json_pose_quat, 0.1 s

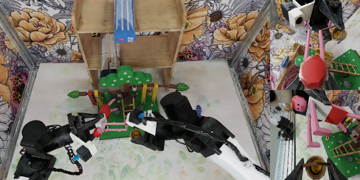R 215 1 306, 14 78 -61, 98 -19 -2, 47. L 248 111 331, 39 -92 0, -38 -16 -91, 34. Camera -8 14 926, 53 -2 -85, -2 -100 1
{"right": {"position": [0.215, 0.001, 0.306], "rotation": [0.289, -0.694, -0.569, -0.335], "gripper": 0.047}, "left": {"position": [0.248, 0.111, 0.331], "rotation": [0.008, 0.282, -0.649, 0.706], "gripper": 0.034}}

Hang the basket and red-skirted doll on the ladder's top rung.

{"right": {"position": [0.217, -0.002, 0.327], "rotation": [0.295, -0.680, -0.569, -0.356], "gripper": 0.039}, "left": {"position": [0.251, 0.107, 0.329], "rotation": [-0.011, 0.260, -0.659, 0.706], "gripper": 0.023}}
